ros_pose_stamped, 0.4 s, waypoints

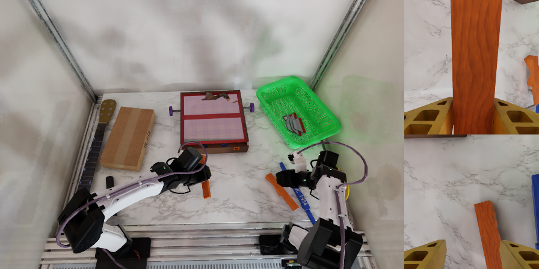R 234 -311 108, 42 45 -79, 26 -89 -37, 45. L 241 0 124, 32 -50 -80, 12 -82 56, 26. Camera -104 1 986, 52 0 -85, -2 -100 -1
right_pose: {position: {x: 0.2342, y: -0.3108, z: 0.1080}, orientation: {x: -0.943, y: -0.082, z: -0.240, w: 0.215}}
right_gripper: {position: 0.0450}
left_pose: {position: {x: 0.2409, y: -0.0005, z: 0.1241}, orientation: {x: 0.944, y: 0.102, z: 0.137, w: 0.281}}
left_gripper: {position: 0.0260}

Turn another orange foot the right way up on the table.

right_pose: {position: {x: 0.1865, y: -0.3641, z: 0.1125}, orientation: {x: -0.954, y: -0.148, z: -0.243, w: 0.099}}
right_gripper: {position: 0.0446}
left_pose: {position: {x: 0.2293, y: 0.0132, z: 0.1058}, orientation: {x: 0.980, y: 0.075, z: 0.126, w: 0.136}}
left_gripper: {position: 0.0154}
